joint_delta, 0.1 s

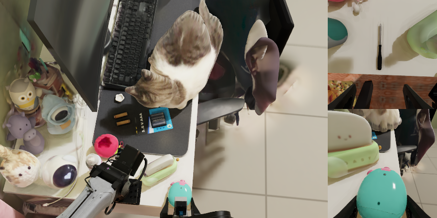R joints 91 115 33 -30 71 113, 158 -51 13, 95 -11 -30, -12 -99 0, 68. L joints -34 76 44 -52 -4 -23, 189 116 61, 13 0 -99, -20 -98 -3, 72. Camera -115 27 1219, 43 -5 -90, -11 -99 0

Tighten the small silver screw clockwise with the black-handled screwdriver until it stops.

R500500500500500500494 L522486492544507530499
